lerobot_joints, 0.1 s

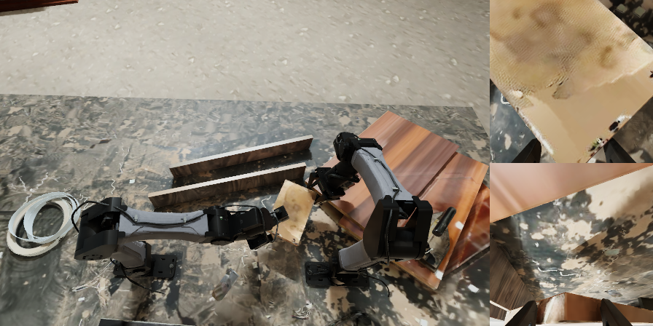R joints 1 89 68 -77 -24 70, 229 -236 117, -15 41 -90, -94 -34 0, 55. L joints -79 91 60 -22 -9 -10, 112 -81 109, 28 -55 -79, -91 -42 -3, 56. Camera -116 -23 897, 51 2 -86, 4 -100 0
{"right_j1.pos": 1.2, "right_j2.pos": 88.7, "right_j3.pos": 67.9, "right_j4.pos": -77.3, "right_j5.pos": -23.8, "right_j6.pos": 69.6, "right_grip.pos": 60, "left_j1.pos": -78.6, "left_j2.pos": 90.8, "left_j3.pos": 60.5, "left_j4.pos": -22.4, "left_j5.pos": -8.8, "left_j6.pos": -10.0, "left_grip.pos": 60}

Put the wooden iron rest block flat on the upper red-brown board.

{"right_j1.pos": -1.9, "right_j2.pos": 89.4, "right_j3.pos": 70.3, "right_j4.pos": -85.0, "right_j5.pos": -26.1, "right_j6.pos": 66.7, "right_grip.pos": 59, "left_j1.pos": -76.0, "left_j2.pos": 91.0, "left_j3.pos": 63.4, "left_j4.pos": -17.5, "left_j5.pos": -5.6, "left_j6.pos": -5.3, "left_grip.pos": 59}
